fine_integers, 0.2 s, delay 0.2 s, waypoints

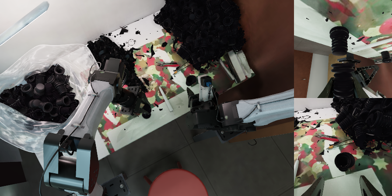R 200 -201 64, 86 -18 -48, -20 -98 0, 58. L 208 14 93, -44 -54 -72, 75 -66 4, 29. Camera 51 91 798, 26 -13 -96, -45 -89 0
19956,-20109,6431,26001,-2730,15513,5805,20814,1432,9322,24102,10601,-9496,2940

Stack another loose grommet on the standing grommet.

19992,-20084,6513,25951,-2656,15553,5754,20062,1459,8939,23887,10778,-10158,2530
